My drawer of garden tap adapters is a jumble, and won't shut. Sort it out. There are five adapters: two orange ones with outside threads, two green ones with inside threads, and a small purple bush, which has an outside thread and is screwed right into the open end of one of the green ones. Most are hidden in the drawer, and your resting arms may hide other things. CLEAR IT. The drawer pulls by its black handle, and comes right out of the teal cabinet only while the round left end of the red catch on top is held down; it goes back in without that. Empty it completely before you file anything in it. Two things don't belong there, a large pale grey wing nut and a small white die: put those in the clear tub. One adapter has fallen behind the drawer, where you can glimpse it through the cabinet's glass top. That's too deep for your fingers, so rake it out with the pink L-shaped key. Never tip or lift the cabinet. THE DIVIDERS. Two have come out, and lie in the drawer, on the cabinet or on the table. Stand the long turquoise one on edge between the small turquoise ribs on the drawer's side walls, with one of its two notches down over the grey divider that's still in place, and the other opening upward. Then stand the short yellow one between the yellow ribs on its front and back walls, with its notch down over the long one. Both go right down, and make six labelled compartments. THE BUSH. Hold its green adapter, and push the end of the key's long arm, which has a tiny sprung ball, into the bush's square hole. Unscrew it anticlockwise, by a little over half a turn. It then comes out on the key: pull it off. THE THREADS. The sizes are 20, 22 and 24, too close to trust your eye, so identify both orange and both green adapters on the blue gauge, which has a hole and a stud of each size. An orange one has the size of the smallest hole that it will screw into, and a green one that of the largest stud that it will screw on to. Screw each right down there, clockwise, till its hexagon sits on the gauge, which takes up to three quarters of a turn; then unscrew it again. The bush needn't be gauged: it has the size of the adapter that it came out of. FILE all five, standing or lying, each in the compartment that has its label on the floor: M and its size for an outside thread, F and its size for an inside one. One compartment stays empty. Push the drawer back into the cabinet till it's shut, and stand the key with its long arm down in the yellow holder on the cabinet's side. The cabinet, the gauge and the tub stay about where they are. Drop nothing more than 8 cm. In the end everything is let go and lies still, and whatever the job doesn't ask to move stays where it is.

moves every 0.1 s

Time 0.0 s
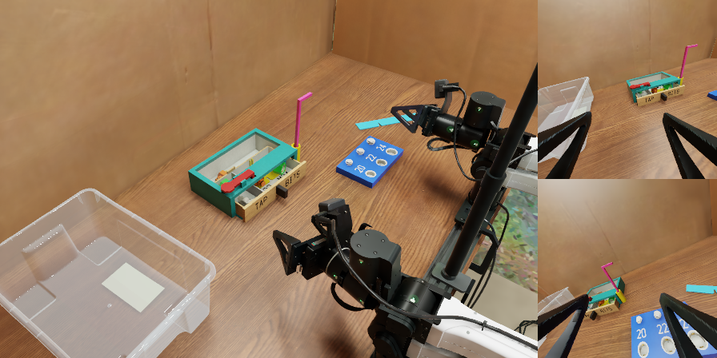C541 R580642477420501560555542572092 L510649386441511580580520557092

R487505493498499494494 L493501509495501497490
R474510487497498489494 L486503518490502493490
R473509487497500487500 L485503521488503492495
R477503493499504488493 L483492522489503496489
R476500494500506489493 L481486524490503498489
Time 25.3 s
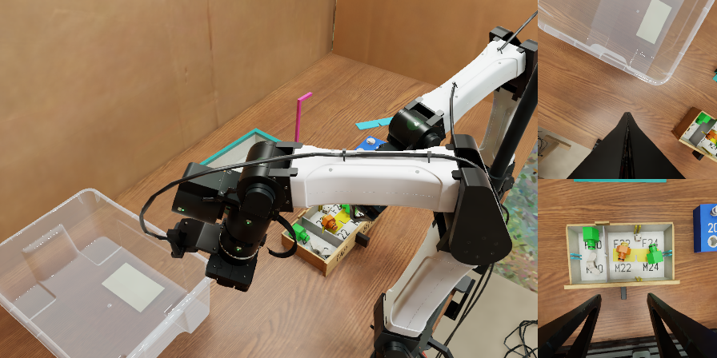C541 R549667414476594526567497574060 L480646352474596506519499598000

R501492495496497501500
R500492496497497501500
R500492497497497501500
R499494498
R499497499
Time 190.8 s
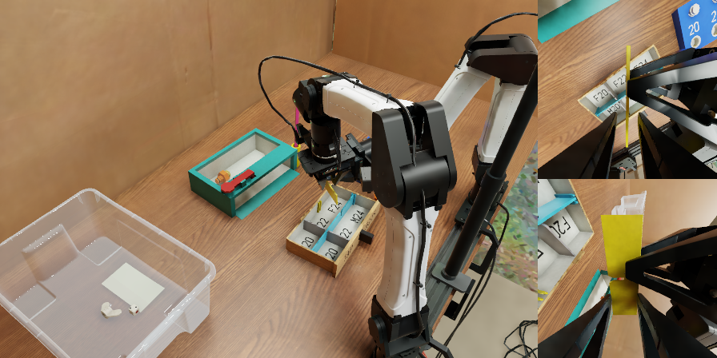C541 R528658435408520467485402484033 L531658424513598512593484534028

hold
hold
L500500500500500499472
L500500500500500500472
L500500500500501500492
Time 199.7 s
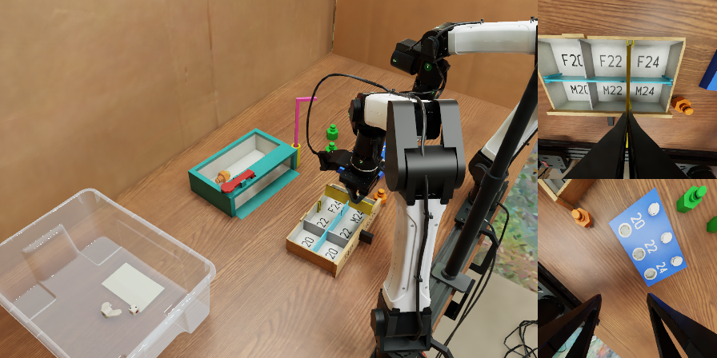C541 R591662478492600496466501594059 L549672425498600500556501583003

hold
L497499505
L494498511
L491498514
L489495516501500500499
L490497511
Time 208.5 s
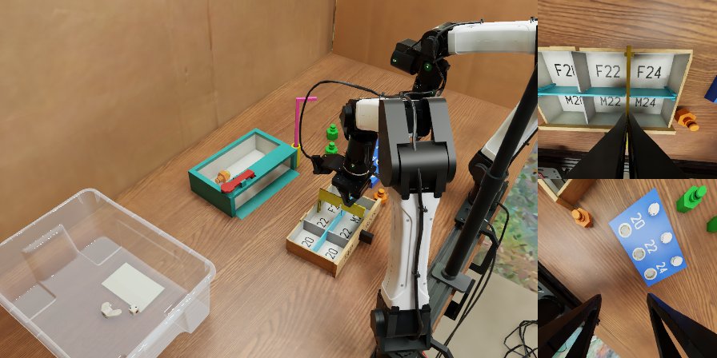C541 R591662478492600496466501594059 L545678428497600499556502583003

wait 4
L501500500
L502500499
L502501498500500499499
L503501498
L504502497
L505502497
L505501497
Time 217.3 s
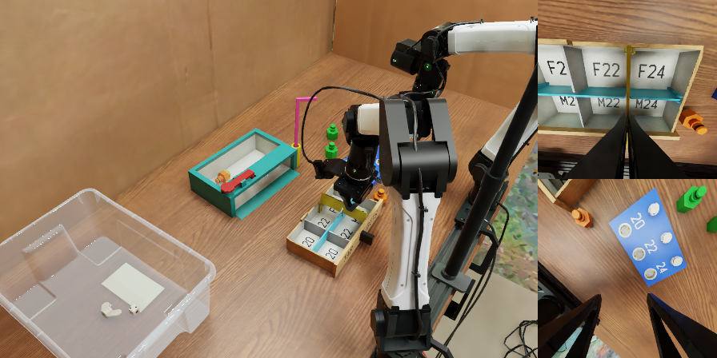C541 R591662478492600496466501594059 L547680427497600499557502582003

L500510500
L500512500498502499499
L500513499498501498499
L500512499498501498499
L500513499498501498499
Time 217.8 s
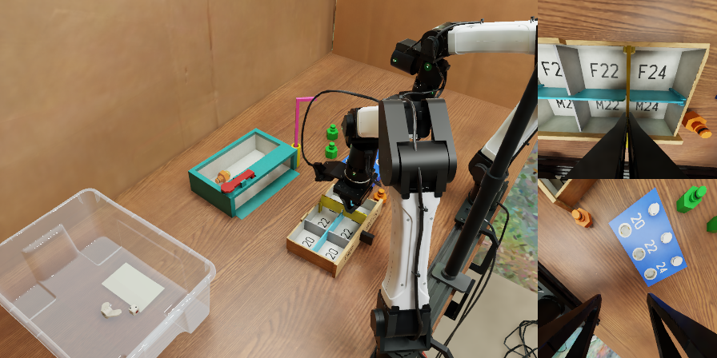C541 R591662478492600496466501594059 L547682427498600500557502582003

L500514499498501498499
L500515499497501498499
L500515499497501498499
L500516500498501498499
L499514500
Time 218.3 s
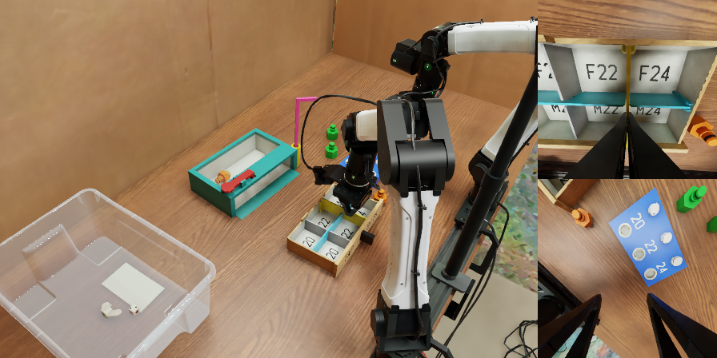C541 R591662478492600496466501594059 L547685427498600499557502582003

L499514499
L499515499
L500514499
L500512499
L499509499
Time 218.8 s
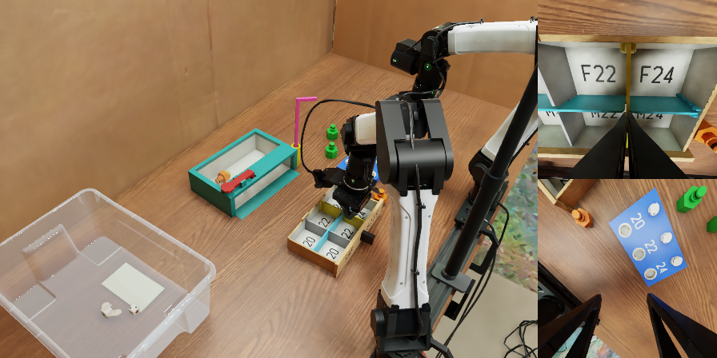C541 R591662478492600496466501594059 L547687427498600500558501582003

L499508499
L499508499
L499508499
L500508499
L501508499
L501508499
L500504500499500499499
L500500501500500500499
L500501501500500500517
L499501501500499500517
L499501500500499500511
hold
hold
L498500500
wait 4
L499484503
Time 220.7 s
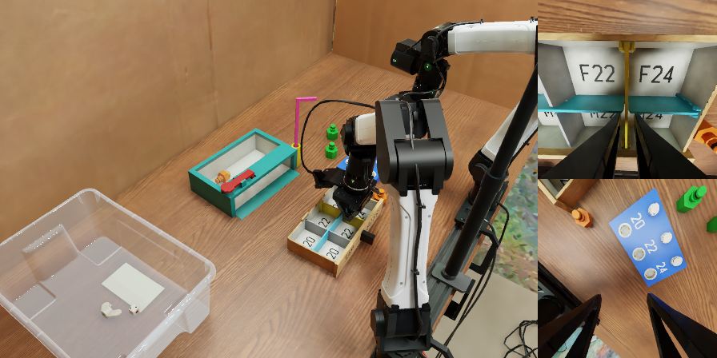C541 R591662478492600496466501594059 L547688427499600500558501582018

L499467506
L498453512503501500500
L497445519509502501500
L493454518515507502500
L489461518521511504500
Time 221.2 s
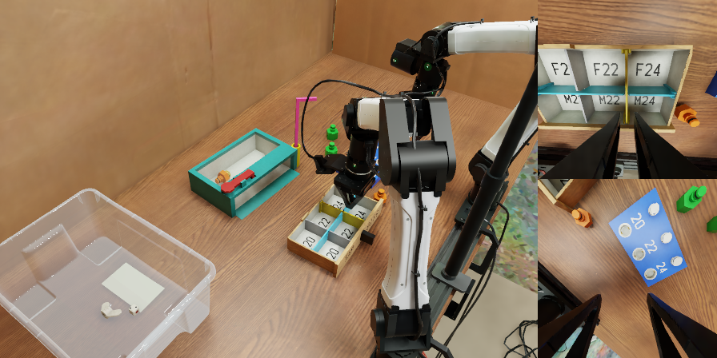C541 R591662478492600496466501594059 L547676429499600502560499580018

L485468520523514507500
L482476515519515509500
L479481516517515512500
L477482516517514514500
L477481517517514515506
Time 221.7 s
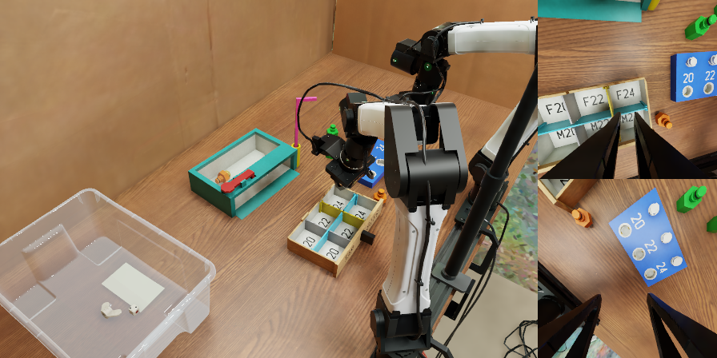C541 R591662478492600496466501594059 L542672439493595531573484567020

L476479516517514515506
L476479516517514516505
L476480516517514516500
L478480516516514516500
L479481515516514516500
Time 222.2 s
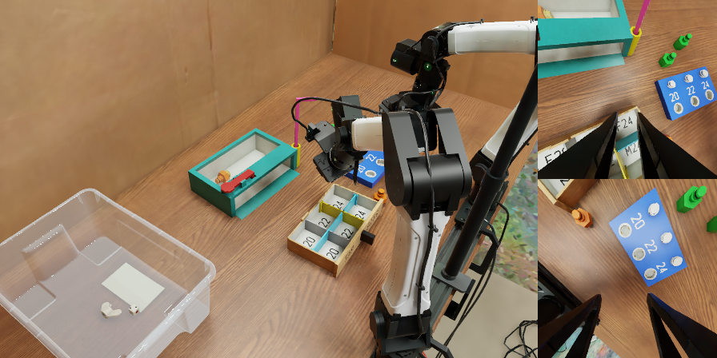C541 R591662478492600496466501594059 L533668449485582556585481550026

L480480516516514516500
L481480516516514515500
L482480516516514515506
L484482516516515514506
L486487517515516514505
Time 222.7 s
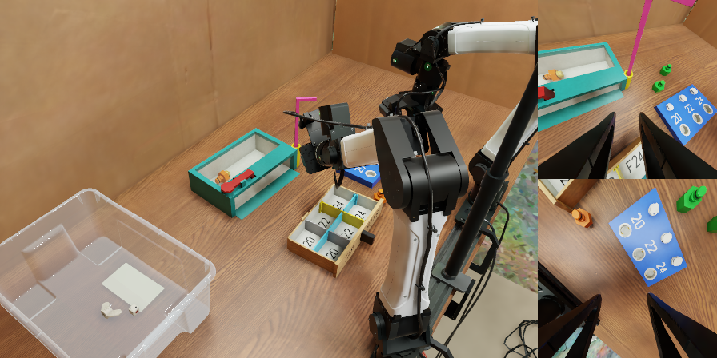C541 R591662478492600496466501594059 L525662459481560578593486533032

L487492518514516514500
L488499521512516514500
L488502523512516513500
L491503524509513511500
L495503524506511508500
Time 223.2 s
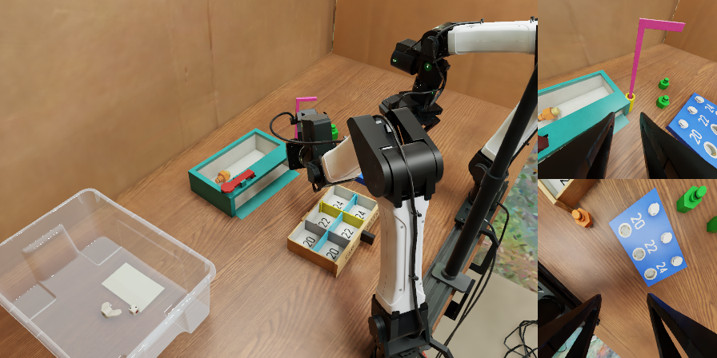C541 R591662478492600496466501594059 L518664468486543589598495517033

L497495525506509507500
L496484522507507506500
L495483519506504505500
L495485518505503504500
L495487517505502503500
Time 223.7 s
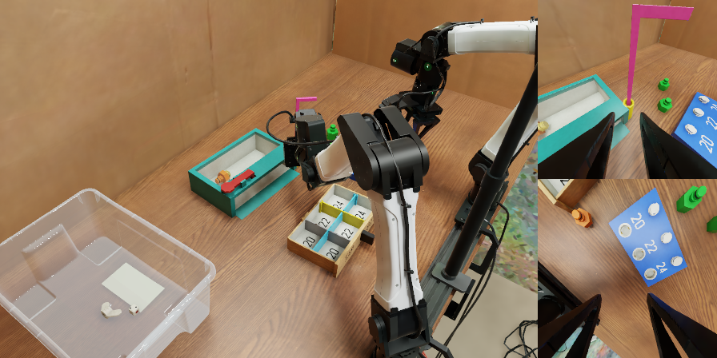C541 R591662478492600496466501594059 L518665474490540591599498512033

L496488516504502503500
L496487516504502503500
L497487516504502503500
L498488515504502503500
L499488512503502502500
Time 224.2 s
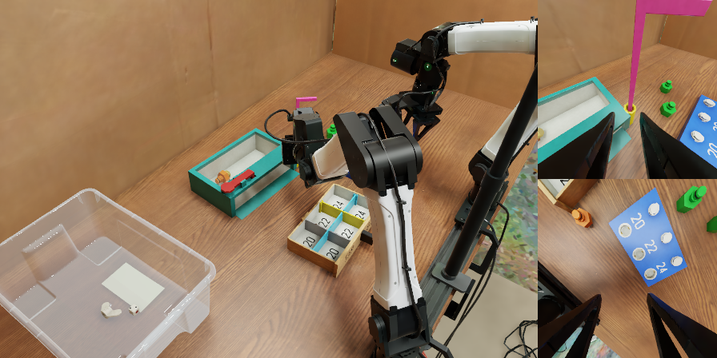C541 R591662478492600496466501594059 L517666477490540591599498512033

L499487510503502502500
L499485509504501502500
L500487508503502502500
L499488507503501502500
L499487507503501502500
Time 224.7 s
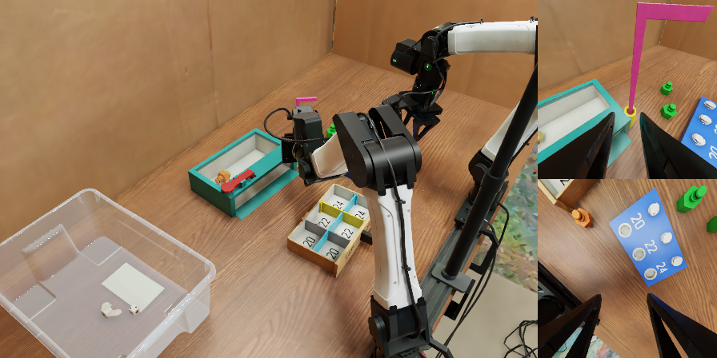C541 R591662478492600496466501594059 L517665478490539592599499512033

L500490506503501502500
L500493503
L500496502
L500497501
L500497501
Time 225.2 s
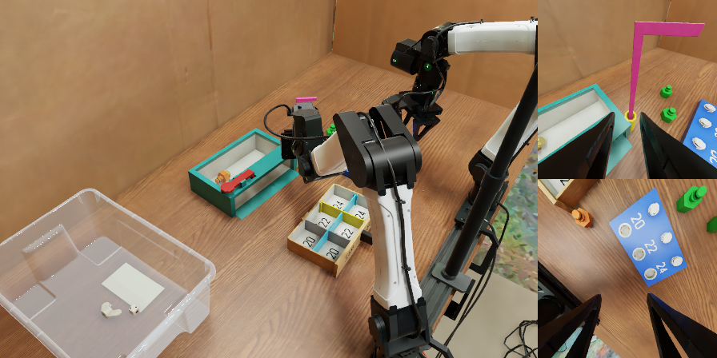C541 R591662478492600496466501594059 L516663479490537592599500511033

hold
hold
hold
L501500503499499500493
L502501505498497501493
L502502507498496501500
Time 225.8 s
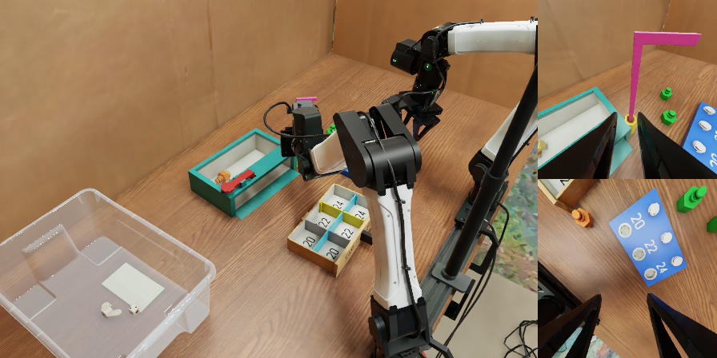C541 R591662478492600496466501594059 L516662480490536593599500511027

L503506507497494501500
L504508507496494501500
L501507504497495501500
L499505501498495500500
L498505499498496500500
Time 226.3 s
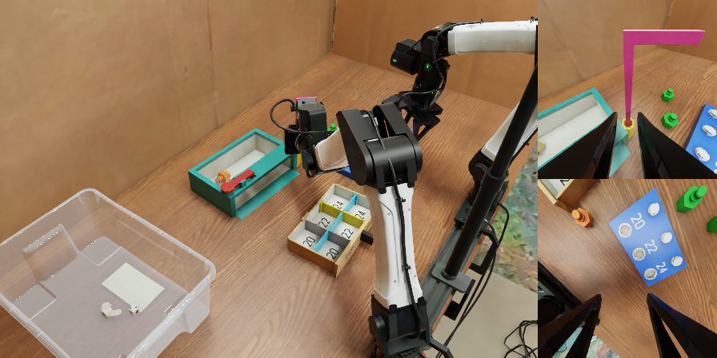C541 R591662478492600496466501594059 L518662483487537592599502514027

L499505499498497500500
L500505499498497499500
L500505499498498499500
L500504500
L500502500
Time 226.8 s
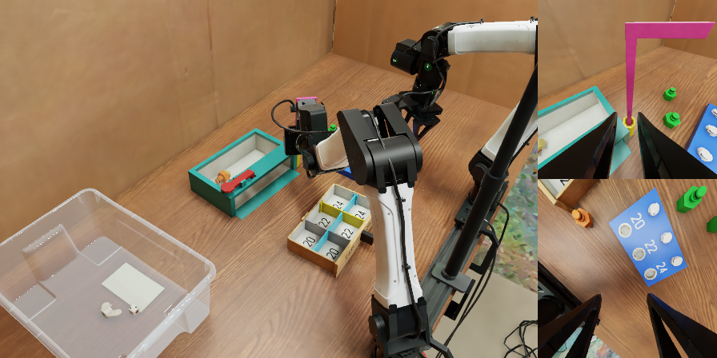C541 R591662478492600496466501594059 L517663482485539591599503516027

hold
hold
hold
L499501504
L499503508
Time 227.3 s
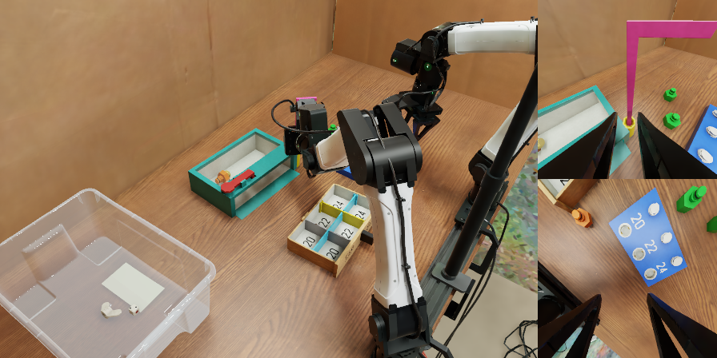C541 R591662478492600496466501594059 L517664483484539591599502516027

L499505510
L499506509
L499505507
L499503507
L499503507
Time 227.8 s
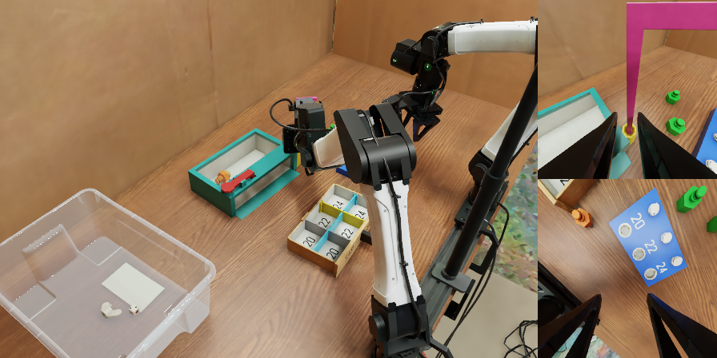C541 R591662478492600496466501594059 L516665487484539591599502516027

L499503507
L499503504
L500502502
hold
hold
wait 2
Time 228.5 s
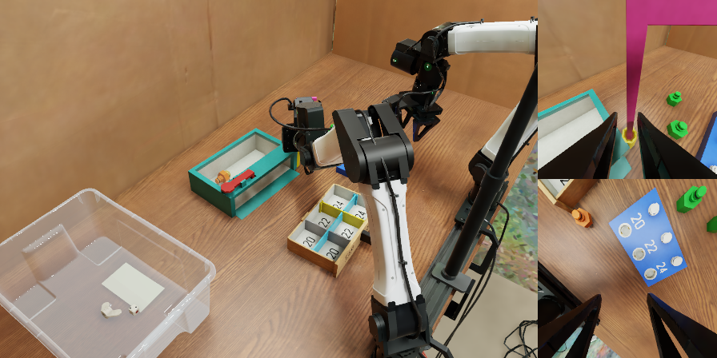C541 R591662478492600496466501594059 L516666488484539591599502516027

L500501500500500500474
L500501500500500500474
L498501500500499501493
L496500499500499501494
L497501499500499501494
L497501499500499501494
L497500499
L498501499
L498501500
L499501500
L499485499
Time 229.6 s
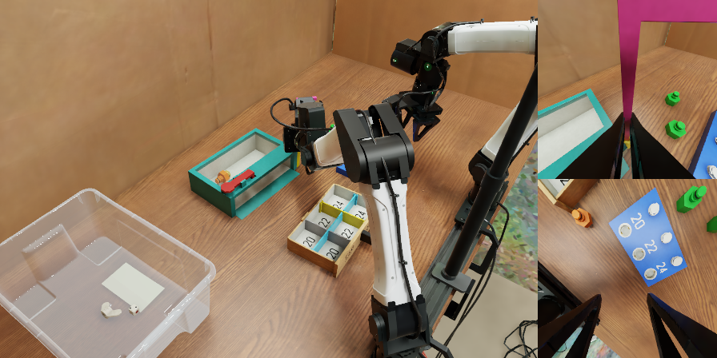C541 R591662478492600496466501594059 L517666489485539591599501516008

L499469499
L499458499
L499447499
L499435499505500502494
L500422499507500502494
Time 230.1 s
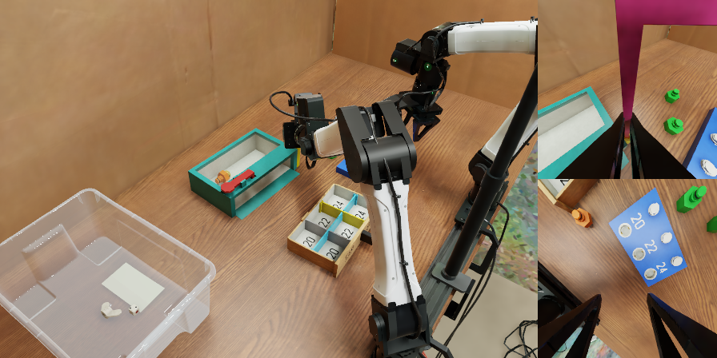C541 R591662478492600496466501594059 L517665488485546588599501516008

L501427499509500502494
L499435494506500502494
L498447490502500500494
L496463479497499498494
L493476468493497496494
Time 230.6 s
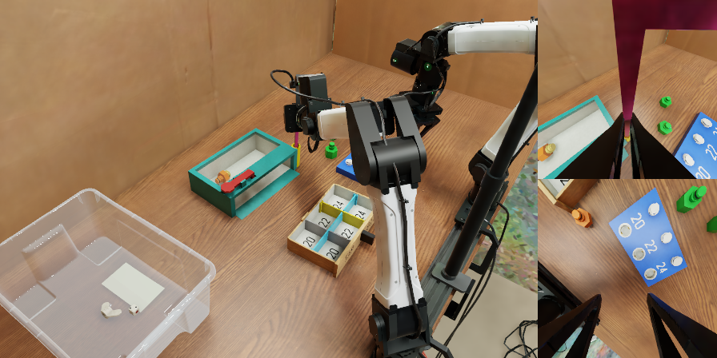C541 R591662478492600496466501594059 L517652486485549586599501516008

L491485463492496495493
L487492457489495494493
L483500449485494493493
L486507458487494493494
L492512462487496493494
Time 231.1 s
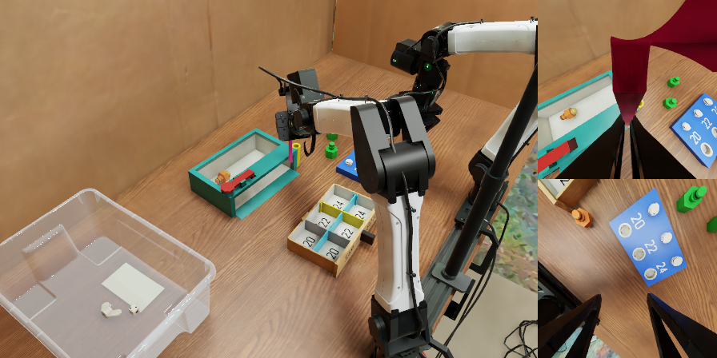C541 R591662478492600496466501594059 L512653473483565574597499523008

L497508460486497492494
L497499465490497493494
L494491466492496493494
L495491464490496493494
L496489470493497493494
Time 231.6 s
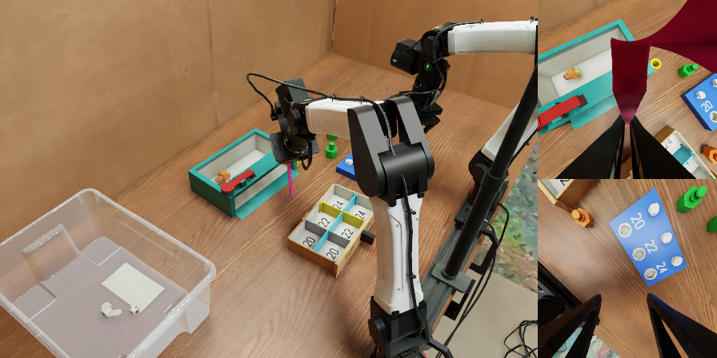C541 R591662478492600496466501594059 L510665455487585551596497529008

L493485474494497494494
L493485471493496493494
L495484476495497494494
L494488475494497494494
L495491471491497493494
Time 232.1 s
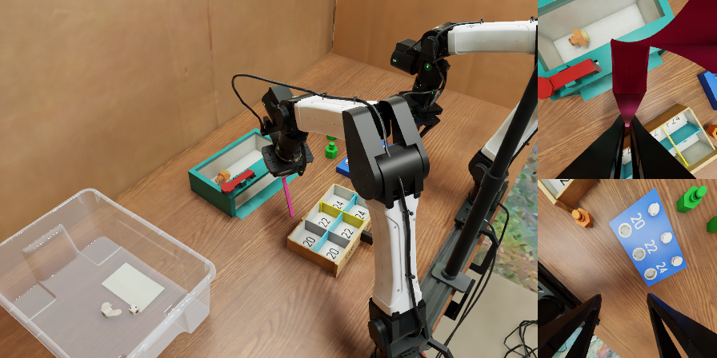C541 R591662478492600496466501594059 L506667442491594533593496536008

L495492476493498494494
L493496475492497494494
L494503470489497493494
L495505473490497493494
L493508472489497493494
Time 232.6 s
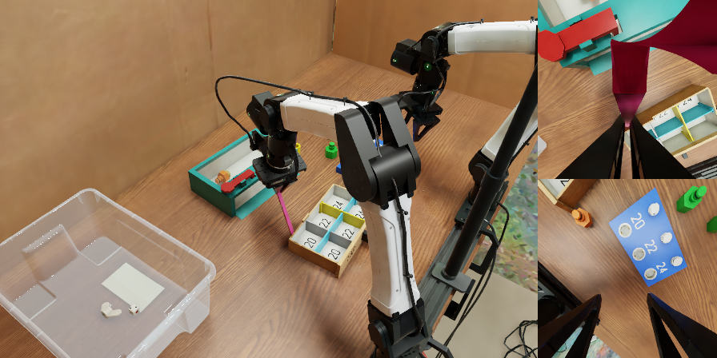C541 R591662478492600496466501594059 L503668430497599516591496541008

L494509467486497492494
L495507471488497493494
L494508470487497493494
L494508466486496493494
L494507472489496494494
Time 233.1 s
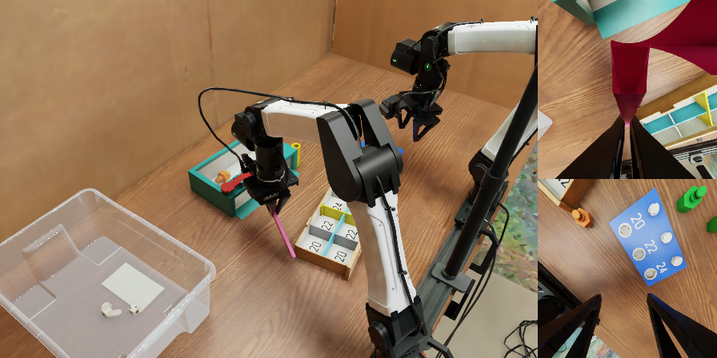C541 R591662478492600496466501594059 L501673416507600494589497546008

L493509471488496494494
L493511468487496494494
L494510471488497494494
L494517474490497495494
L496520480492497496494
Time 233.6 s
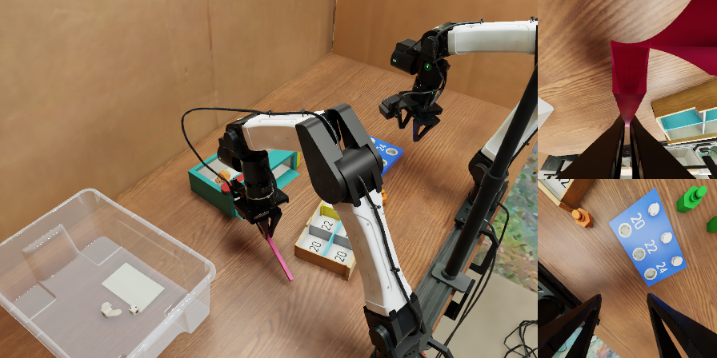C541 R591662478492600496466501594059 L497679405513597478587500550008

L499521483493497496494
L503522486495498496494
L505521490497498497494
L507518491498499496494
L508519491498499496494
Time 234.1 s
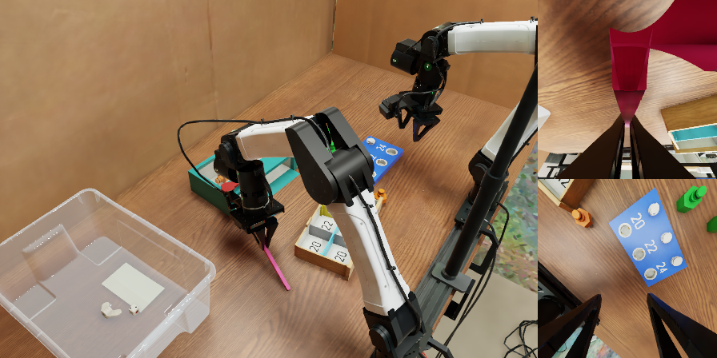C541 R591662478492600496466501594059 L495685403514596474586502551008

L508520491498499496494
L508521490497499496494
L509522490497498495494
L509523490497498495494
L510524489497498495494
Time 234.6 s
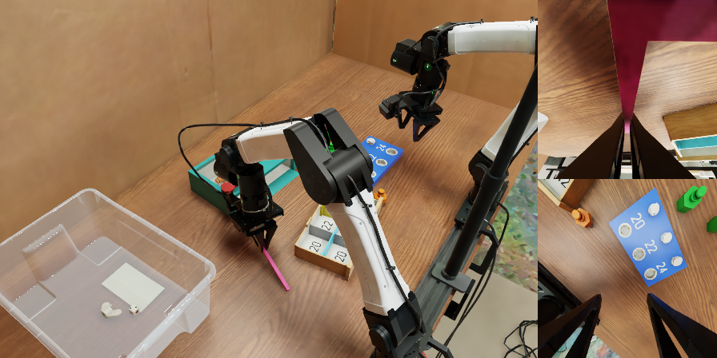C541 R591662478492600496466501594059 L495688403512596475586502551008

L510523489497498495494
L511521489496498494493
L511518489497498494494
L511516490497498494494
L511514490498498495494
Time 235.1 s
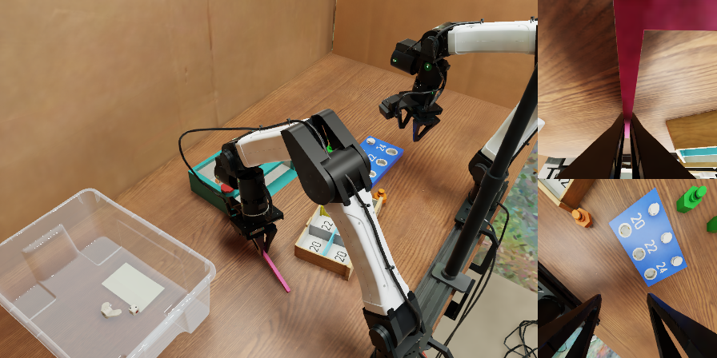C541 R591662478492600496466501594059 L495690403512596474586503551008

L510513491498498495494
L510513490498498495494
L510513491498498495494
L510512491498498495494
L510512491498498495520
L510512491498498495520
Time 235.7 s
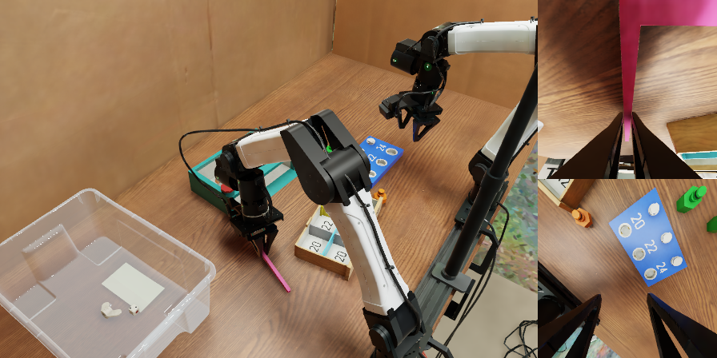C541 R591662478492600496466501594059 L495692402513595473586503551019

L510510491498498494514
L507503495499498496500
L506501496499499497500
L505502497
L505502497
L505501497
L505501497
L505502497
L505502497
L505502497
L505501497
L505502497
L505488496501499499500
L505473496502499500500
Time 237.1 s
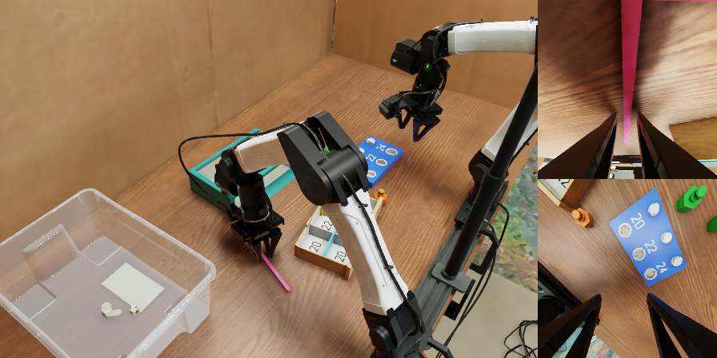C541 R591662478492600496466501594059 L497693400516595472586501552026

L508473491509500504500
L506472492518500510500
L507473491523500514500
L508475490523501513500
L511479489522501512500
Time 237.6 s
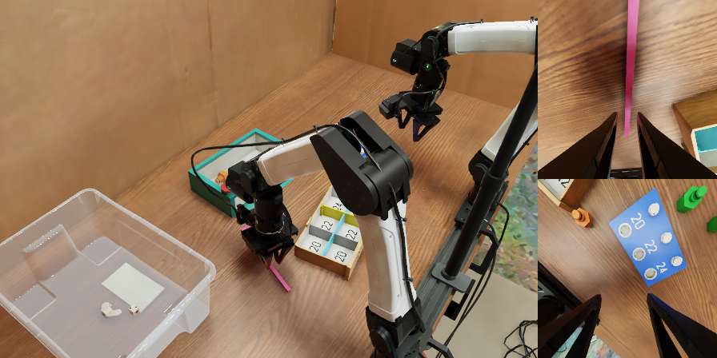C541 R591662478492600496466501594059 L500689394505599489585502553026

L511482489522502512500
L508484494516502508500
L507484496515502507500
L505486498515502508500
L506486496515502508500
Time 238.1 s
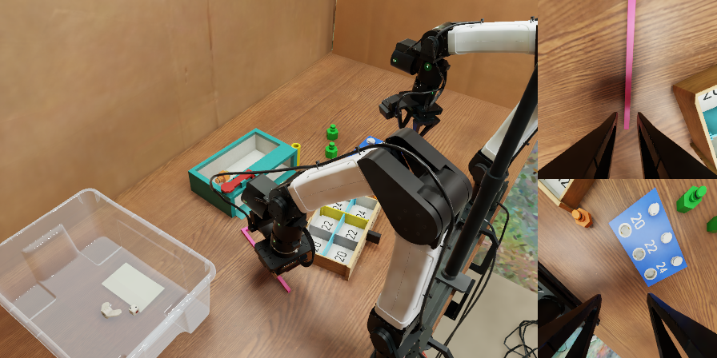C541 R591662478492600496466501594059 L504687388493599509585501553026

L503485501512502506500
L502490503510502505500
L501493504509502505500
L502495502509501504500
L501494502509501505500
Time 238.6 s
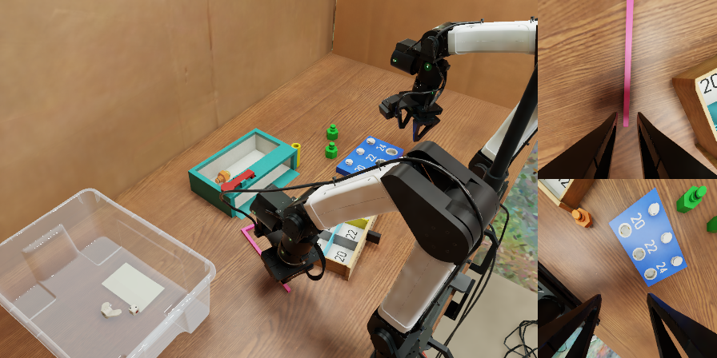C541 R591662478492600496466501594059 L506688385487597520585501553026

L501494503509501505500
L500491505507502504500
L498490506506502502500
L497489507505501502500
L497489508505501502500
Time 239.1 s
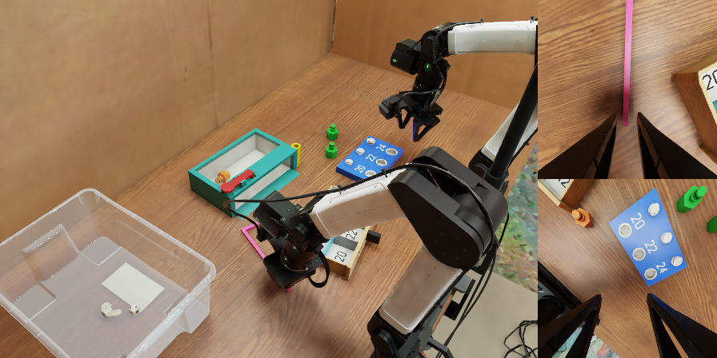C541 R591662478492600496466501594059 L507689384486596523585500552026

L497489508505501503500
L497489508505501503500
L497490506504501502500
L499494504
L499496503
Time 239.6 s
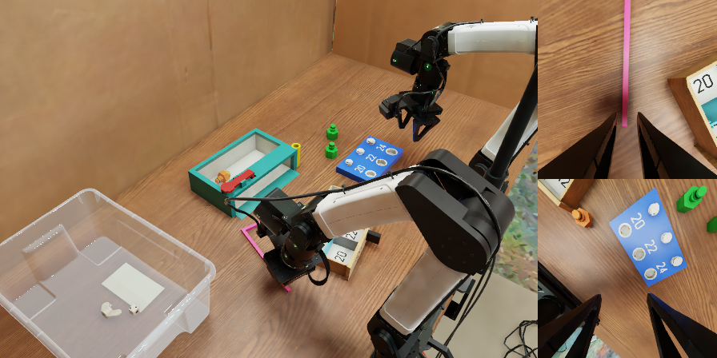C541 R591662478492600496466501594059 L506687386484595526586500552026

L499497502
L498498502
L498498501
L498498501
L498498501
L498498501
L498498501
L498498501
L499498501
hold
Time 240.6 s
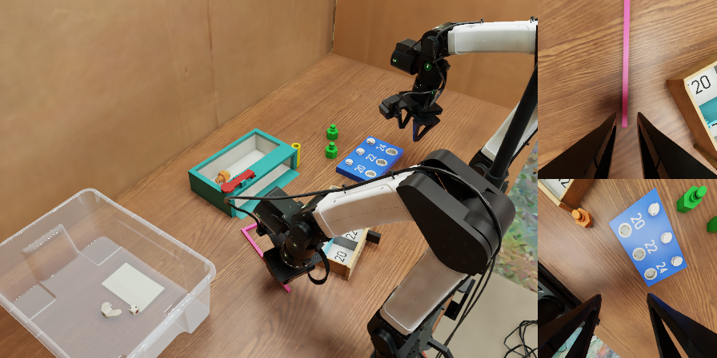C541 R591662478492600496466501594060 L506686386484595527586500551026

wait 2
L499502499
L499505498
L500508496
L501511495
L504513493
L507514492497500497500
L509514491497500496500
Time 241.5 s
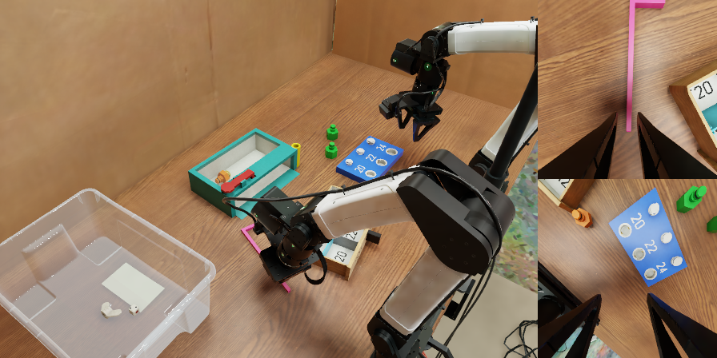C541 R591662478492600496466501594060 L504686387481594529586501552026

L509514492497500496500
L509514492497500496500
L509514492497500496500
L507511493498500497500
L504506496
L502503499
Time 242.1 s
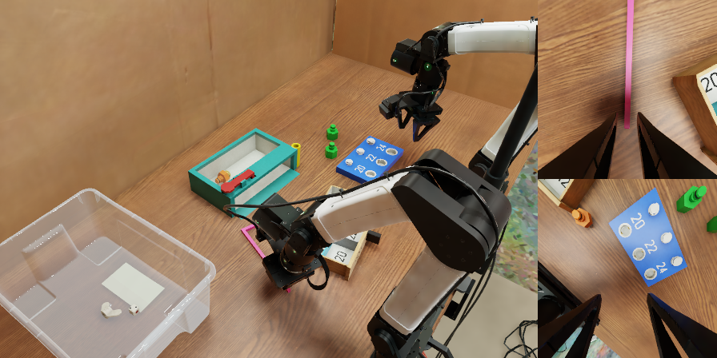C541 R591662478492600496466501594060 L506689385484595527585500552026

hold
hold
L501504500
L500507500
L501510499
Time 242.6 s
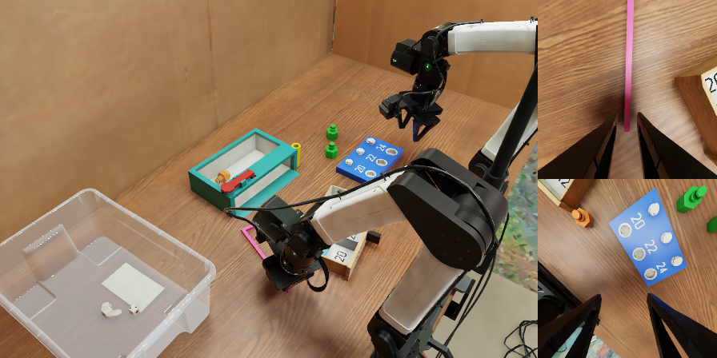C541 R591662478492600496466501594060 L506690385484595527585500552026

L501510499
L501507499
L501506500
L500507500
L501507500
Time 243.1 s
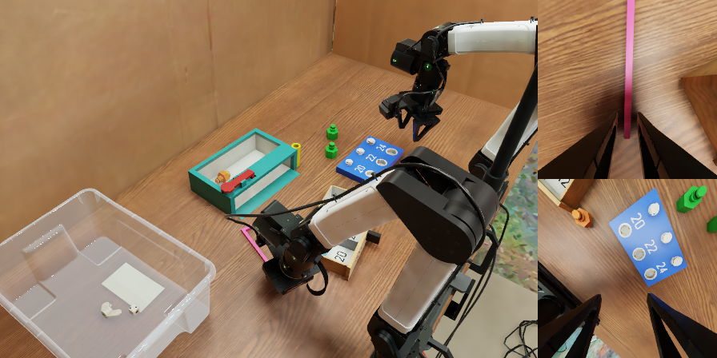C541 R591662478492600496466501594060 L505693385483595528585500552026

L502506498
L503505497
L504505497
L504505497
L504505497
L504505497
L504505497
L504505497
L504505497498500498474
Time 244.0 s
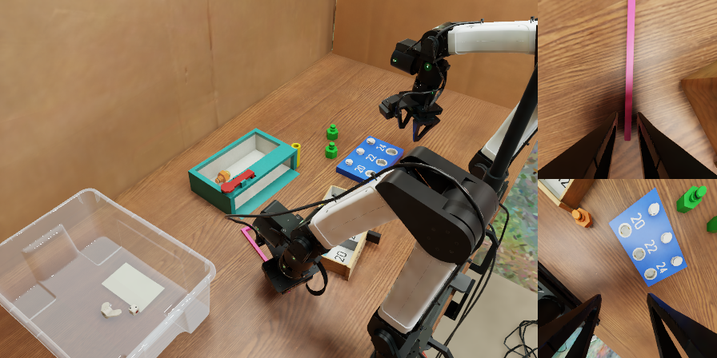C541 R591662478492600496466501594060 L505693385483594528585500552026

L504505497498500498474
L504505497498500498493
L504505497498500498494
L504505497498500498494
L505505497
L504505497
L504505497
L504505497
L504505497
L504505497
L504505497
L504505497
L504505497
L501484500
L498462502
L501450514497496498494
